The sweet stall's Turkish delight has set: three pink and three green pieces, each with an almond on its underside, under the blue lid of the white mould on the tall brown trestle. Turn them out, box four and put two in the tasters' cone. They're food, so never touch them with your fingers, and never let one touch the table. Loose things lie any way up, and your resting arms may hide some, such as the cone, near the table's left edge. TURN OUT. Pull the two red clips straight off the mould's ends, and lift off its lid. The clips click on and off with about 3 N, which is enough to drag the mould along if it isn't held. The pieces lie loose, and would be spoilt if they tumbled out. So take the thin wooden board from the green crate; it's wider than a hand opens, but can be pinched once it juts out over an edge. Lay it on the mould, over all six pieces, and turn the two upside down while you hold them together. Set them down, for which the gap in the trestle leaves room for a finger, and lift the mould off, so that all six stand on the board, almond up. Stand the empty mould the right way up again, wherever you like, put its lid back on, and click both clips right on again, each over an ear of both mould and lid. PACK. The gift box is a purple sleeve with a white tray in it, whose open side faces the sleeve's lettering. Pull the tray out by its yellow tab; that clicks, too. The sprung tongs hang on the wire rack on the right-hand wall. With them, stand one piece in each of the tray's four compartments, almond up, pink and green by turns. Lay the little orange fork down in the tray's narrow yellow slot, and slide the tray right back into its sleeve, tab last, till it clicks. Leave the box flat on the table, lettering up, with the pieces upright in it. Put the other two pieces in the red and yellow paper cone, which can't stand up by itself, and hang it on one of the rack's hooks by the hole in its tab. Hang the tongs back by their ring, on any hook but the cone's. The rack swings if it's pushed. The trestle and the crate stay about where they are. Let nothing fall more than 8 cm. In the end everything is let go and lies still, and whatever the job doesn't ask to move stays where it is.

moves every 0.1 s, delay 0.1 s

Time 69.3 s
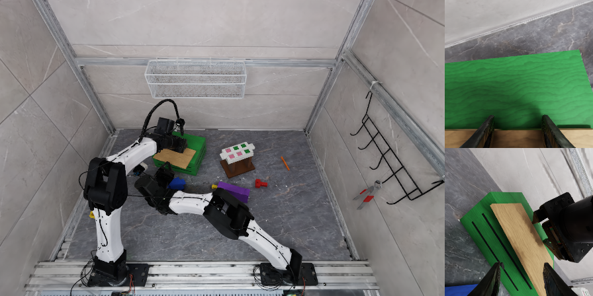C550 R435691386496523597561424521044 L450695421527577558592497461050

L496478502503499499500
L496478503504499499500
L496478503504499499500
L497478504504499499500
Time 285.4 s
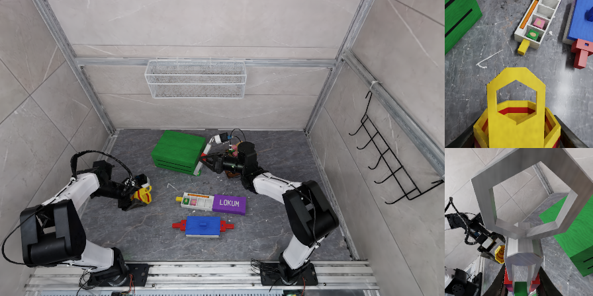C550 R479664380405509529528565570025 L421701353562577515529496404067

R501496523479510507500 L534460514494483493500
R501496523480510507500 L535459516495483493500
R501495523480510507500 L536457518496483494500
R501495523480510507500 L535457519496482494500
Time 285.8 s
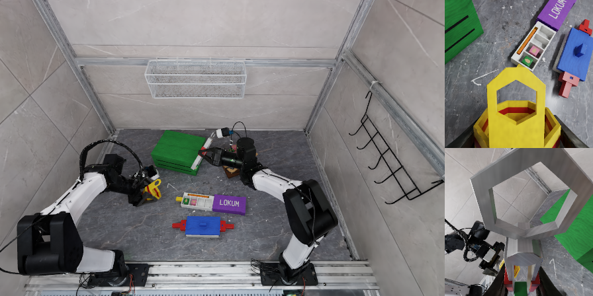C550 R478661384406508533527578556025 L432693354563576515540485409067

R500495523480510507500 L534457519497482495500
R499496521481509507500 L534457519498482494500
R499499519482509506500 L533457519498482494490
R499501517484508505500 L530457519499483495504
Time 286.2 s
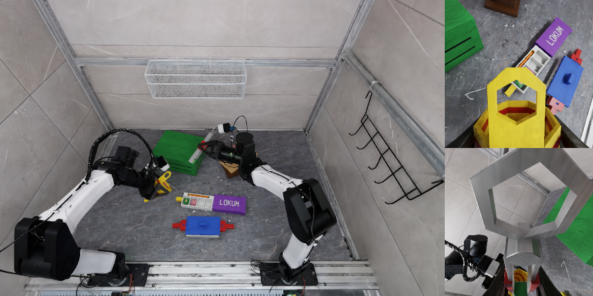C550 R478658389408508538524588540025 L443685356564575517550476417067

R499502515487507504500 L523461518501485495500
R493505509490507504500 L513470515503489496500
R489507503491506504500 L506479512504492497490
R489508501493505503500 L503481511505495498490
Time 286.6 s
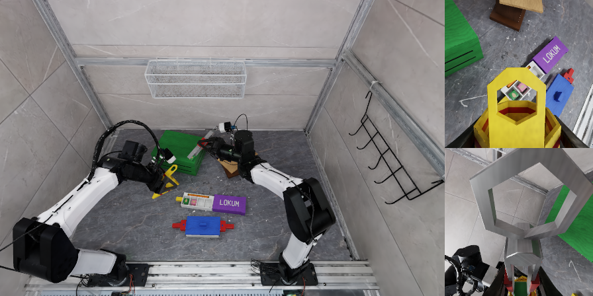C550 R477657390409509541522593529025 L450680359563575521558471424067

R491509501496505502500 L504481510506497498504
R495510502498505501500 L504481510507498498500
R495511502499505501500 L505480510507499498500
R495512500499504500500 L504482509507499498500
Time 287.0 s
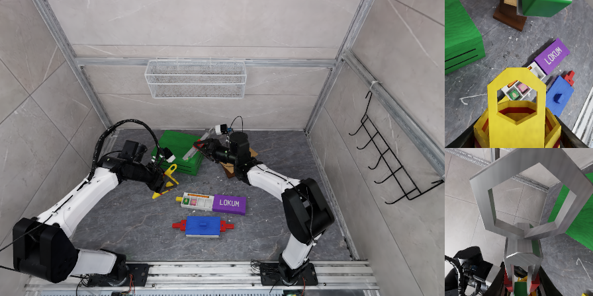C550 R474657388409509541521595525025 L450679359563575522560471426067

R496511500499504501500 L503486506506500499500
R496510500500504501500 L501492502504500499500
R496510500500504501500 L500496500
R498508502501504501500 L500497500
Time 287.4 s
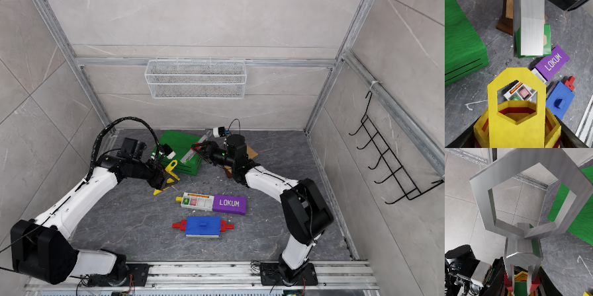C550 R472659386410510541521595523025 L451675361564573526560474425067

R500506503501504501500
R502505505501504501500
R502505505501504501500
R502505505501503501500
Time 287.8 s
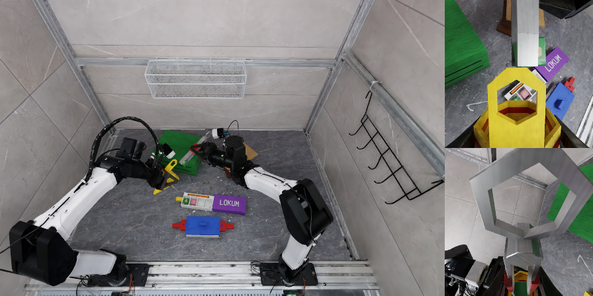C550 R471660386410510542522595523025 L451675361564572527560475424067

R502505505501503501500
R501504504
R500504503
R500503503
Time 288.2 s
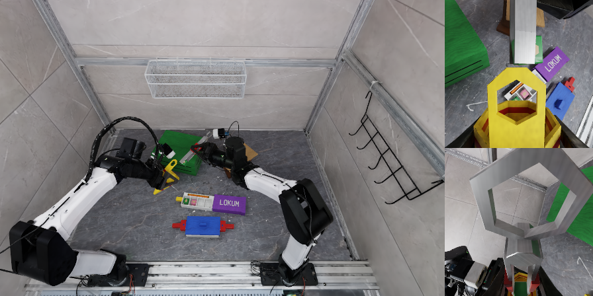C550 R472660387411509544521595524025 L451675361564572527560475424067

R500503501
hold
hold
hold
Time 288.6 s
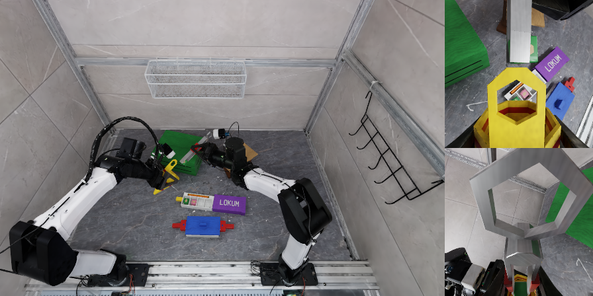C550 R472661387411509545521595523025 L451675361564572527560475424067

hold
R495500496501501501500
R490500492502502501500
R487502489
R487502489
R490501491
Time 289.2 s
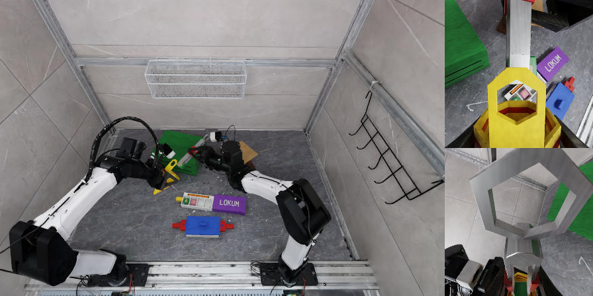C550 R468662384411509545521595524025 L451675361564572527560475424067

R491502492
R490503491
R490503491501501501500
R490503491
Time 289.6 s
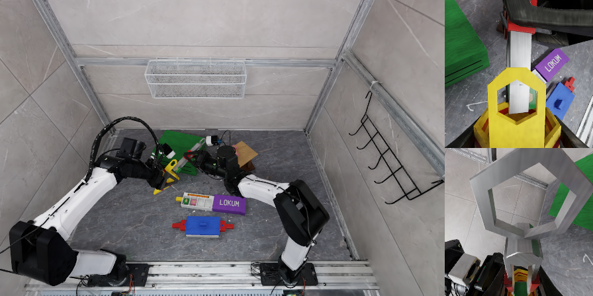C550 R464664380411508545521595524025 L451675361564572527560475424067

R492503493
R493502495
R495502496500500500500
R496502496
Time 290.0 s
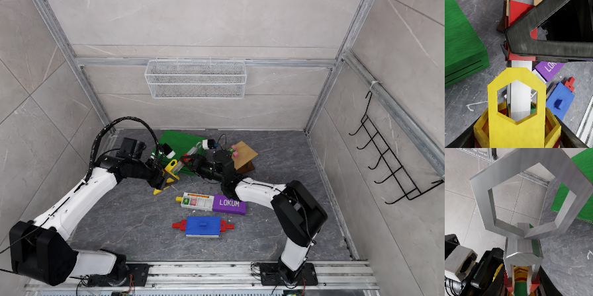C550 R461665377411508545521595525025 L451675361564572527560475424067

R496504495499499499500
R496505494
R497504495
R499504498
